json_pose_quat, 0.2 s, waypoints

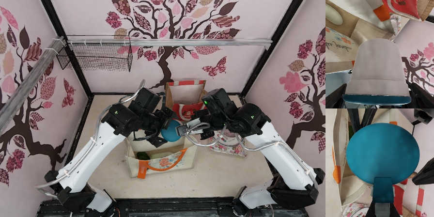R 234 -53 351, 37 52 -77, 80 24 55, 14. L 222 22 350, 23 -66 -72, 62 -47 63, 95. Camera -124 68 896, 64 -3 -77, -2 -100 2
{"right": {"position": [0.234, -0.053, 0.351], "rotation": [0.016, 0.514, 0.787, 0.340], "gripper": 0.014}, "left": {"position": [0.222, 0.022, 0.350], "rotation": [0.377, 0.857, 0.351, -0.022], "gripper": 0.095}}

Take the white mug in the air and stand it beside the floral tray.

{"right": {"position": [0.234, -0.056, 0.353], "rotation": [0.012, 0.513, 0.785, 0.345], "gripper": 0.002}, "left": {"position": [0.209, 0.052, 0.380], "rotation": [0.377, 0.858, 0.348, -0.017], "gripper": 0.096}}
